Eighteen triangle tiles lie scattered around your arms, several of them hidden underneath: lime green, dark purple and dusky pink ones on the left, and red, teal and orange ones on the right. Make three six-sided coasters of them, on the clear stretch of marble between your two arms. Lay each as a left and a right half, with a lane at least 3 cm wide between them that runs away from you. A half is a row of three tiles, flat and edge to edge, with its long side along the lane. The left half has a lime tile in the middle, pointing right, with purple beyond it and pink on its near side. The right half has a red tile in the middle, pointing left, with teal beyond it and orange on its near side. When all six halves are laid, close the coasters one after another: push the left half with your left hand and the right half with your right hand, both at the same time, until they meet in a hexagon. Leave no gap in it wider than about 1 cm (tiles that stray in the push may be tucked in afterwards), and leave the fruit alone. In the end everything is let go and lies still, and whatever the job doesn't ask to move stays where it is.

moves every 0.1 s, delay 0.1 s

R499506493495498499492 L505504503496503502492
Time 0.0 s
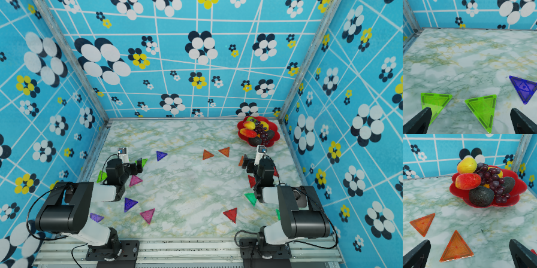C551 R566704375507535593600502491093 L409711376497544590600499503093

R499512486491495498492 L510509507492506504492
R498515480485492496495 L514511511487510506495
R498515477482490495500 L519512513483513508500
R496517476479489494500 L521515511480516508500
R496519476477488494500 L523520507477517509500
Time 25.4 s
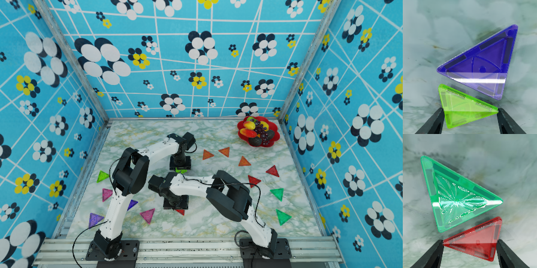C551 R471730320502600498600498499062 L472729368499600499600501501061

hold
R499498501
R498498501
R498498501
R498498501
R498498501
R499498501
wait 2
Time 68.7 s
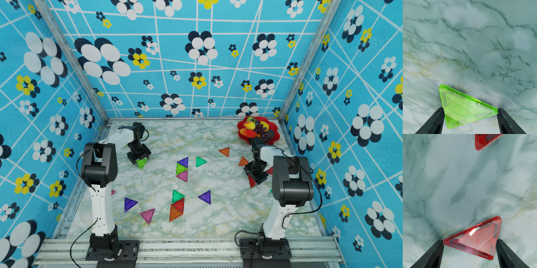C551 R565730355499600498555499416062 L417730383499600499573501568062

R500490500500500500489 L500489500500500500489
R500480500500500500489 L500479500500500500489
R492474505501497500490 L501468498500503500490
R485468511502495500490 L503457498501505500490
R477472515503491500490 L511459487502507500490
R470478515503488500490 L520462475503510499490
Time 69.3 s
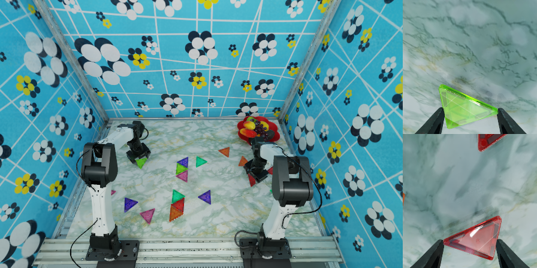C551 R562725357499600497557498418062 L417725382499600496574503567062

R474485510502490500490 L520468474503510499490
R476490508501490500490 L526478470502511500490
R478493508500491499490 L529487471503510500490
R476495509500490500490 L529492468502510499490
R474495510501489500490 L532490471504509499490
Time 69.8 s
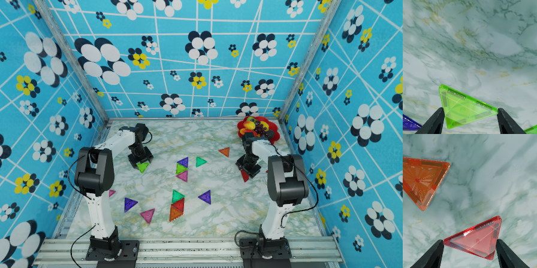C551 R553723360499600498567499426062 L426721367498600494582505558062

R475495510501489500490 L532487476506508498490
R475494510501489500490 L532488476506507498490
R474494510501489500490 L533489476505507498490
R473494509501489500490 L534490475505507498490
R473494508501489500490 L534491476505507498490
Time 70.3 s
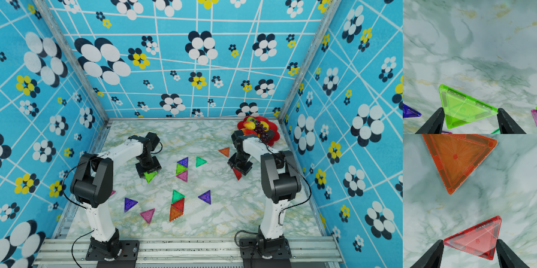C551 R544723363499600498576499435062 L438720356498600495588504548062

R473495507501488500490 L535492475504507498490
R473495507501488500490 L536494476504506498490
R474495507501489500490 L535495477504506498490
R473494507501489499490 L536496476504506498490
R472494507501489499490 L537496477504506498490
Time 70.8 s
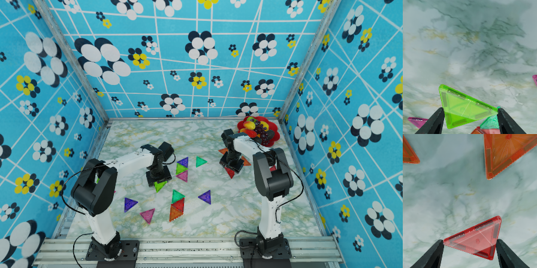C551 R534723365499600498584500446062 L452722344497600496592504538062

R473494506501489500490 L537495478504505498490
R474495505501488500490 L538494479503505498490
R474495505500488499490 L538494478503505498490
R474494505500489499490 L537494479502505498490
R472494505501488500490 L540494481502506498490
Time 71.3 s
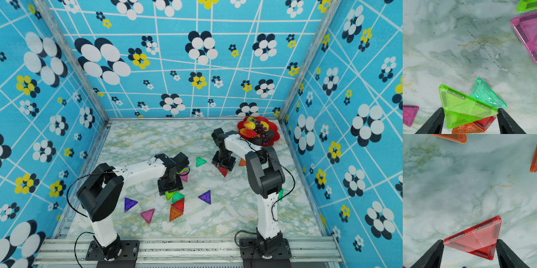C551 R524723367500600498590500457062 L466722334498600497596503529062

R473494503501488500490 L543494483502506498490
R474495502501489499490 L542495484501506498490
R472495503501489499490 L542495483501506499490
R472495502500488499490 L541494482501506499490
R473495502501488499490 L541494482500506500490
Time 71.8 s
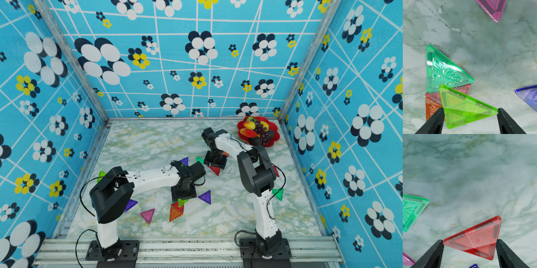C551 R514723368500600498595500469062 L483723327499600499598501519062

R473496502501488500490 L540495482500506500490
R473497501501488499490 L537497484500506500490
R474497502501489499490 L532497485500506501490
R476501502501489499490 L525501488500507501490
R480504501501489499490 L520503491500506501490
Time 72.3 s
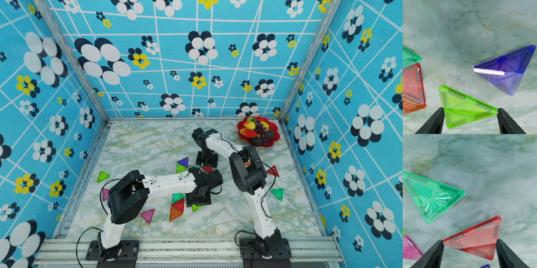C551 R504724369500600498598500482062 L498724322500600500599500510062

R483505501501490499490 L514505493500506501490
R485504502501491500490 L512504494500506500490
R488500503501494500490 L510500495500505500490
R491500503502494500490 L509499497501505499490
R493501503502495500490 L509500499501506498490
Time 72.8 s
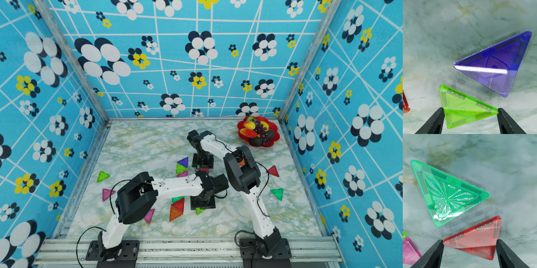C551 R501728369501600497599499490062 L500727320498600499600502507062

R493503502502494500490 L507502499501506499490
R494506501502494500490 L506505499501506499490
R494507501501494500490 L505507499501506499490
R495506500501495500490 L505504498501505499490
R496505499501496499490 L503502497500505499490
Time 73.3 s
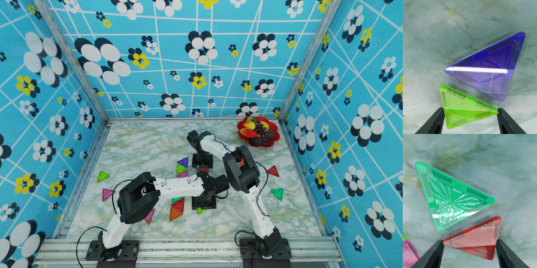C551 R500729370500600497600500494062 L502729320499600499600501504062

R496502498501497500490 L502501497500504500490
R496501498 L501501497500504500490
R497501497 L501501496500503501490
R496500497 L501501496500503500490
R497500498 L501501497
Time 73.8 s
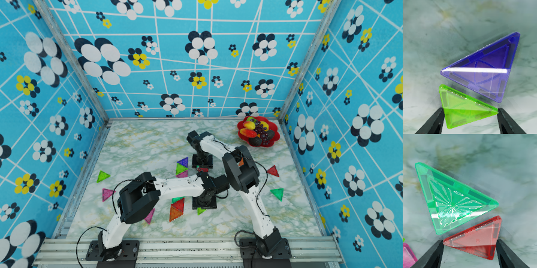C551 R500730370501600498600499496062 L502729320499600499600501502062

R497500498 L500500497
R497500498
R498500498
R498500499
hold
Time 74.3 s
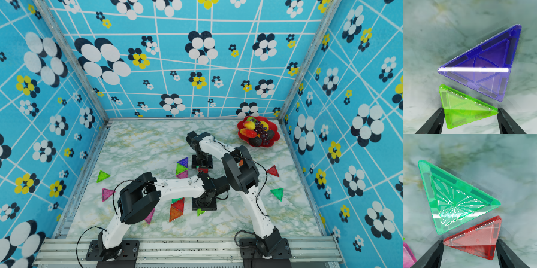C551 R500730370501600499600499497062 L502730320499600499600501500062

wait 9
R499500501500499500506 L501499504500500500506
R499500503 L501498507
R499499505500498500500 L502498509
R499499507 L502498511
R499499510 L502498512
R500499510 L500500511
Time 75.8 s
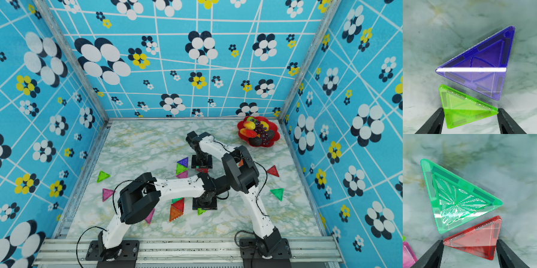C551 R499730370500600498600500498062 L503729320500600500600500499062

R502500509 L499502508
R504500508 L499503506
R504500508 L500503504
R504500508 L500503504
R504500508 L500503505
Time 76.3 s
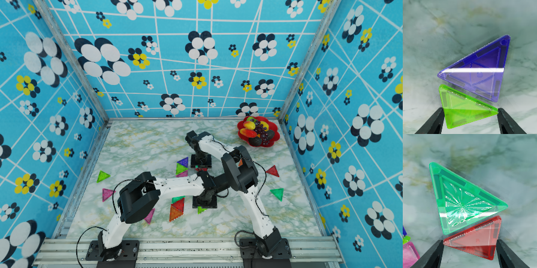C551 R498730370500600498600500499062 L503728321500600500600500499062

R505500507 L499503504
R505500505 L498502503
R504500503
R503500502
R503500502
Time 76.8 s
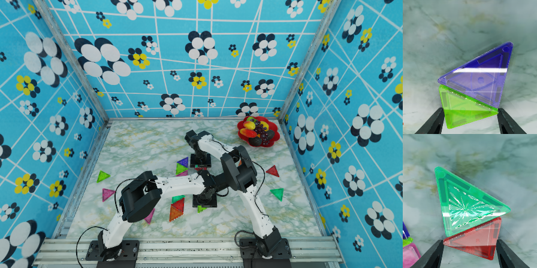C551 R498730371500600498600500500062 L502729323499600499600501500062

R503500502
R503500502
R503500502
R502500501
R502500501
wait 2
R501499500500500500523 L500499500500500500523
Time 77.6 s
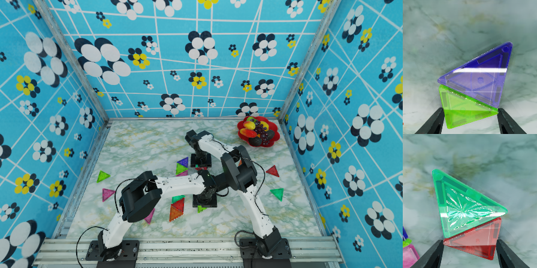C551 R499730371500600498600500500062 L502729323499600499600501500062

R501499500500500500523 L501499500500500500523
R500498500500500500515 L500499500500500500514
R499497499 L500498500
R498488498 L499490499
R497479499 L499481499
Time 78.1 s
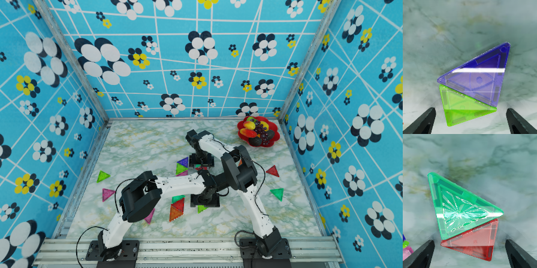C551 R499730372501600499600499499084 L502729323499600499600501500083

R504474506500496501500 L495472499
R512473511500492501500 L490465498500501499500
R521481513499488500500 L475469496501503499500
R525488514498485500500 L464472495501503498500
R520493509498485500500 L463480495501503498500
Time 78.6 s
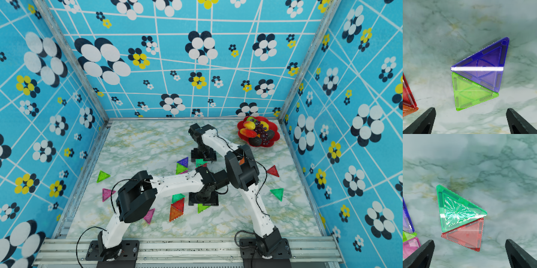C551 R504722378500600500600500506084 L497721322497600498600502498083

R516497508498484500500 L463490495501503498500
R514498508499483500500 L464496496501504498500
R513497510499483500500 L462498495501504497500
R515497512499483501500 L462496496502505496500
R517496513499483501500 L462495497503505495500
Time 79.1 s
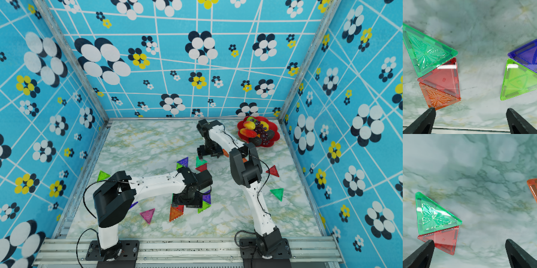C551 R512723383501600499597499523084 L480721319495600497600505495083

R516497512499483501500 L464496496503505495500
R516497511499483501500 L463497496502505496500
R515497511499483501500 L462499496502505496500
R514497511499483501500 L462500496502505497500
R515496511499483501500 L461500495502505497500
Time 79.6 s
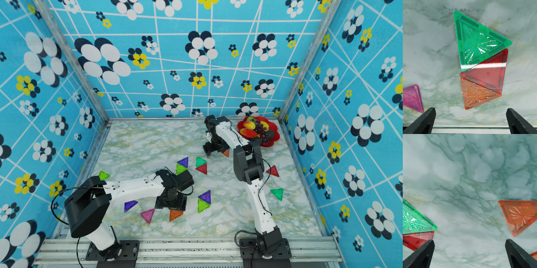C551 R520723390501600500592500540084 L462720317497600497600503492083

R515497511499482501500 L461500495502506497500
R515497510499483501500 L461500495502506497500
R516497511499482501500 L460501495502506498500
R516498511498482501500 L462502495502506498500
R515498510498483501500 L466503494502506498500
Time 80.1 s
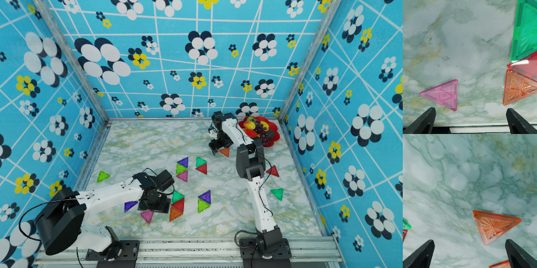C551 R528723397500600501583499556084 L446720315498600498599501489083

R514500508498484500500 L472505494501507499500
R512501504498485500500 L477507495501507499500
R509501504498486501500 L481508495501506500500
R507501503499487501500 L484508496501505500500
R504500502499490501500 L491505498502504499500
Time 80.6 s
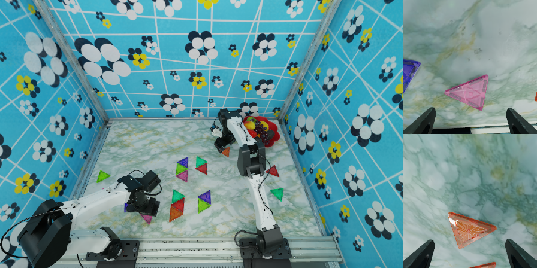C551 R534724402501600501573499568084 L436722313498600498599501484083

R502501499498492501500 L495506500502503499500
R499503499498493501500 L497508500502503499500
R498506498498493501500 L497510500502502499500
R498506497498493501500 L497512500502502499500
R499506498498494501500 L497512500
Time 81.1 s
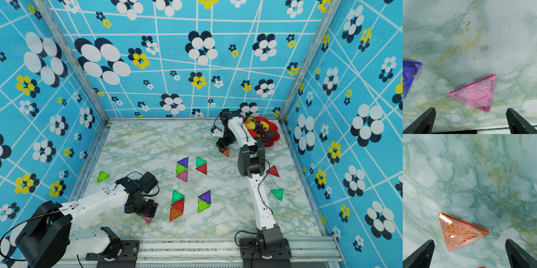C551 R535726402502600500567499574084 L435724313498600498598501481083

R499506497498496501500 L498510500
R498505496498497501500 L499507500
R497502497498498502500 L499505500
R497501496 L499504500
R497500496 L498504499
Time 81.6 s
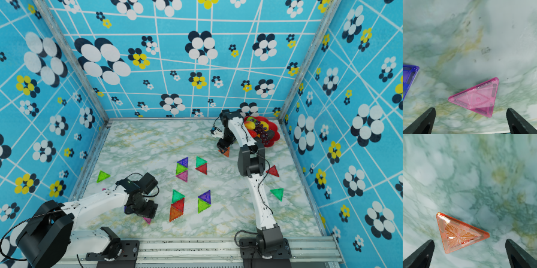C551 R536727402502600499565499576084 L435726313499600498598501480083

R496499498 L498504499
R496499498 L499503499
R496499498
R497499498
R498499498
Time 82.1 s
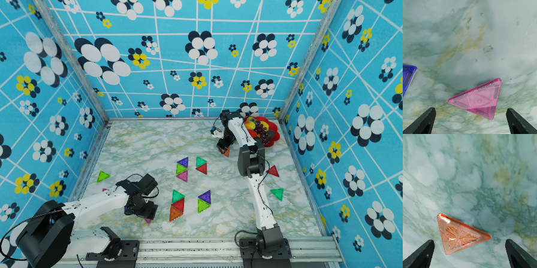C551 R536727402501600499564501577084 L434727312499600499598501480083

R499499499
hold
hold
hold
hold
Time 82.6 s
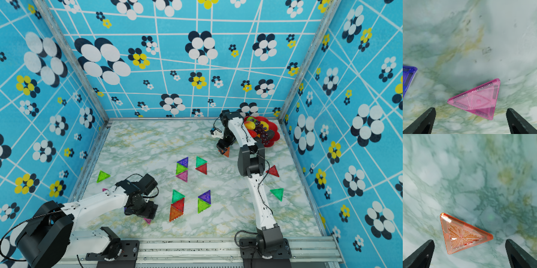C551 R535727402500600498564502577084 L435727313499600499598500480083

hold
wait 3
R500502498500500499492 L500503500500501500493
R501505496500500499492 L501505499500501500493
R501505496500500499495 L501505500
R501501498 L501506501
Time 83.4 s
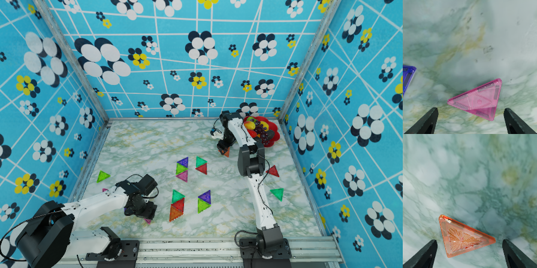C551 R535730401500600496564502577077 L434727312499600499598501480077

R500495500 L501507501
R500497499 L501508501
R500497500 L501507501
R500497499 L501504502
R501497498 L501503501
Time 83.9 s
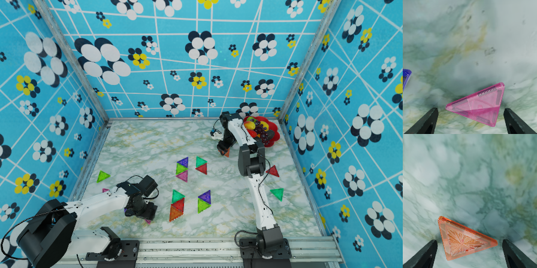C551 R535730401500600497564502577077 L434729312500600499598500480077

R501497498 L501502501
R501497499 L500502500
R500497500
R501497500
R501497500
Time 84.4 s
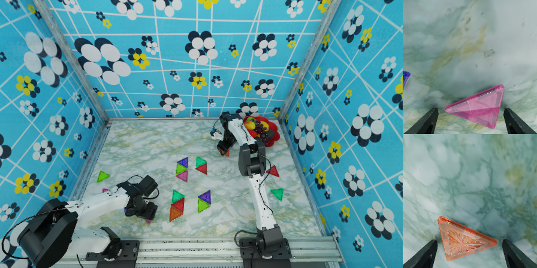C551 R535730401500600498564502577077 L435730313499600499598500480077

R501497500
R501497500
R501497500
R501497500
R500497500
R500497500
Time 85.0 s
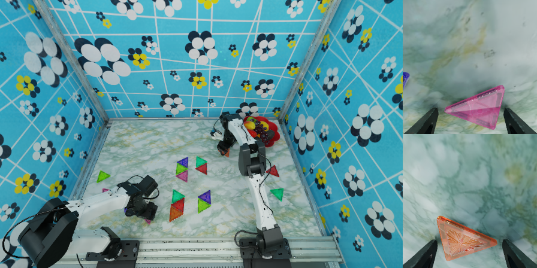C551 R536730401501600498564501577077 L435730313499600499598500480077

R499497500
R499497500501500501473 L500500500500500500472
R500497500501500501473 L500500500500500500472
R499497501501500501485 L500500500500500500486
R498497504501500501489 L500499500500500500489
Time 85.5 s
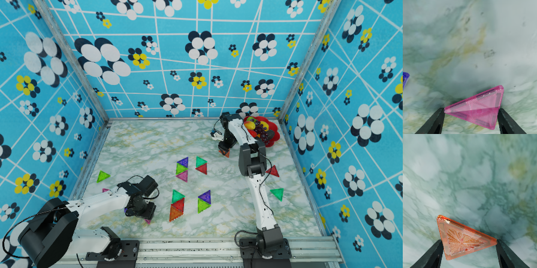C551 R536730400501600497564501577062 L435730313499600499598500479062

R498488504503500501489 L500490500500500500489
R498479504504500502489 L500480500500500500489
R498471501505504502490 L509473501
R497462500506508502490 L519468502501499499490
R489465488501512501490 L532476500500497499490
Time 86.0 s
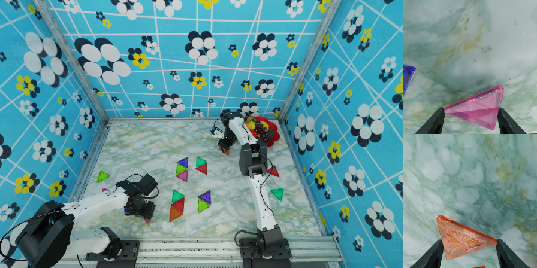C551 R536722401500600503566498575062 L437724313500600500597500478062

R481475477496515500490 L538485497499494500490
R480488474493514500490 L533492497499493501490
R474496470494514500490 L535495499500491500490
R473499468496515500490 L539494500501491499490
R474500469498516500490 L542494501501491499490
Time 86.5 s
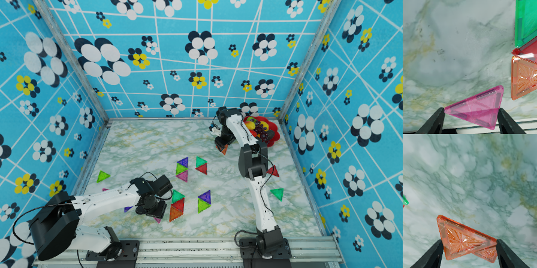C551 R529716391501600497577501564062 L450722311498600498598502479062

R471500474501516501490 L546494502501491498490
R469502477503517501490 L547494503502491498490
R471504477502516501490 L545494502502492498490
R471505477502517501490 L546495501501492498490
R470504476503518501490 L546495501501491498490
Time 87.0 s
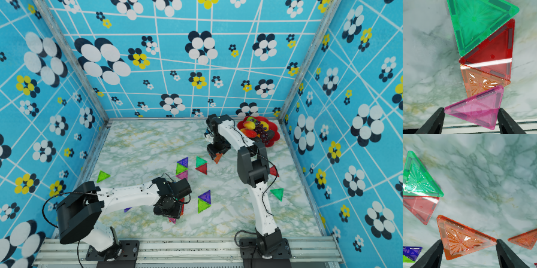C551 R519715379502600496586500550062 L467722311498600499599502484062

R472504476502517501490 L544495500501492498490
R471504475502517501490 L544495498501492499490
R471504476502518501490 L544495497500493499490
R473506476501517501490 L542495498500493500490
R473511475501518501490 L540497497500493500490
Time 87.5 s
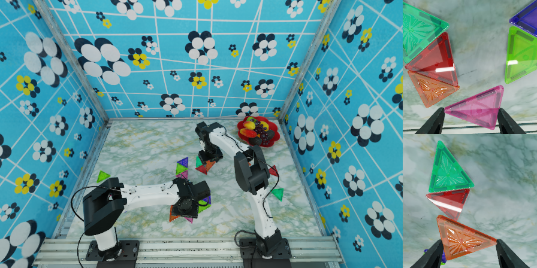C551 R508715367502600497594499534062 L486722311500600500599500489062

R474515476501518501490 L537498496500493501490
R477517478501517501490 L533498496499493501490
R482520486501517501490 L526502497499493501490
R487520493502516501490 L518504498500494502490
R491520498502514501490 L513506497499495502490
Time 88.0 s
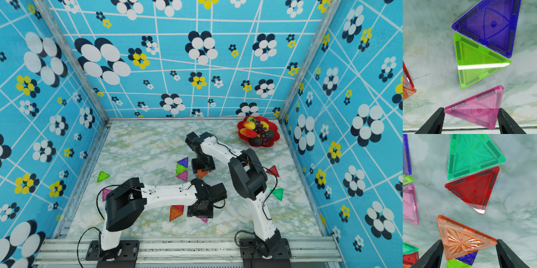C551 R501721359502600497599499517062 L499724311500600500600500494062

R493518499501512501490 L512505497500496501490
R494515499501508501490 L509502498500496500490
R496515499500507500490 L507501499500496500490
R497517498500506500490 L507502500500497499490
R497518498499506500490 L507504500
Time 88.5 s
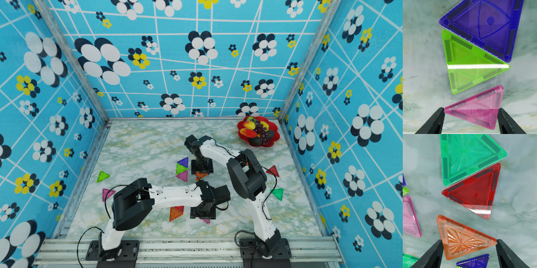C551 R500723359500600499600500506062 L500727310498600499600502497062

R498520498499505499490 L506506500501497499490
R498520498499505499490 L506507500500497499490
R498519498499504499490 L504506500
R499518497498503498490 L502504499
R499516497 L501502499
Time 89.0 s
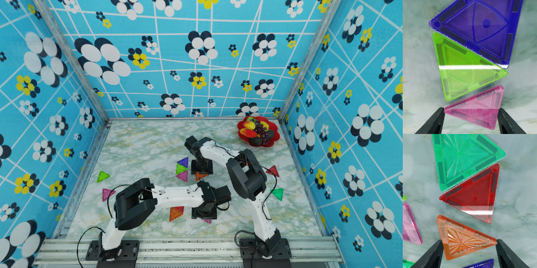C551 R499725359499600500600501500062 L502729311499600499600501498062

R499516496 L501501498
R499516496 L500501498
R499516496 L500501498
R500515496498500498490 L500501498
R501513497 L500501498
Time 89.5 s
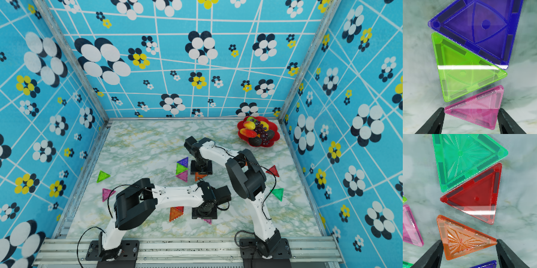C551 R499727359500600499600500499062 L502729311500600499600500500062

R502508498
R501502500
hold
hold
hold
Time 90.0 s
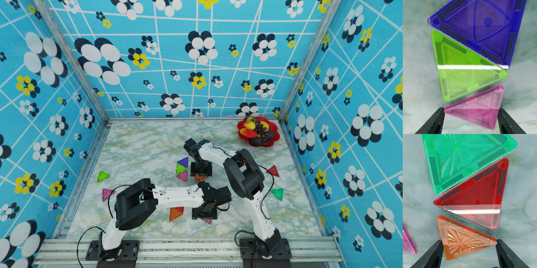C551 R499729358501600498600499499062 L502729310499600499600501500062

hold
R502500500500499500506 L500500503500500500506
R502501501 L500500505
R503501501500498500500 L500500507
R502501502 L501499510
R502501504 L502498508
R502500506 L502498508
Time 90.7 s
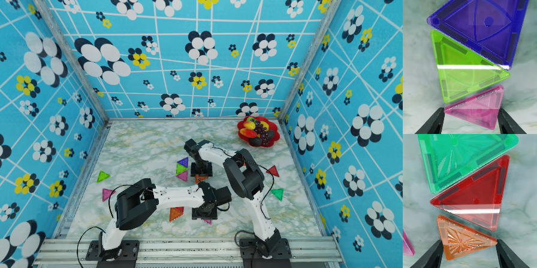C551 R499730358501600498600499500062 L502730310499600499600501500062

R502500508 L501498507
R501500510 L501498506
R500499510 L501498506
R500498509 L501498506
R500498508 L500498505
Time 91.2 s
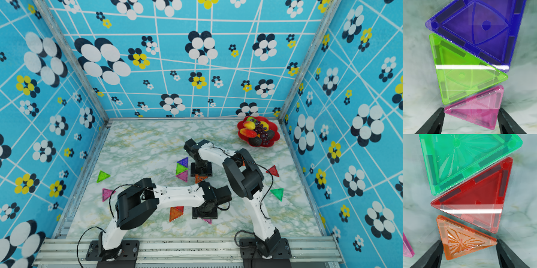C551 R499730358501600498600499501062 L502730311499600499600501500062

R500498507 L500499503
R501498508
R501498508
R501499506
R500499504
